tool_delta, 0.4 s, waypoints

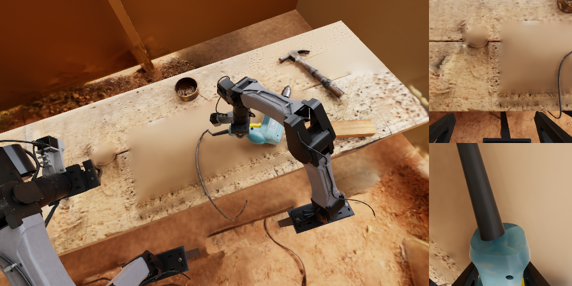R 22 796 386, -3 100 -7, 12 7 99, 49. L -410 536 145, -13 88 45, 95 -2 32, 92. Camera 855, -9 92 39, 99 10 0

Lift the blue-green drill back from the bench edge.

R502515500494499501458 L500500500
